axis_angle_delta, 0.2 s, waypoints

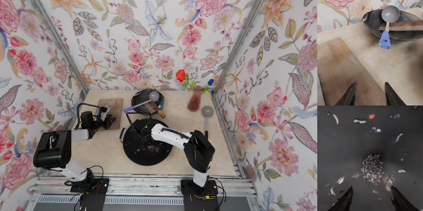R 227 -21 82, 21 3 -98, 13 -99 0, 64. L 404 254 94, 75 -50 -42, -54 -84 3, 43. Camera -124 -72 875, 64 0 -77, 1 -100 1

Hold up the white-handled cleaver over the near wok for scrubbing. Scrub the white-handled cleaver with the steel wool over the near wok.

right position: 0.0 0.0 0.0; rotation: 0.84 -0.54 0.01 0.1; gripper: 6.4
left position: -2.9 3.8 -0.6; rotation: 0.08 0.50 0.86 15.5; gripper: 5.0
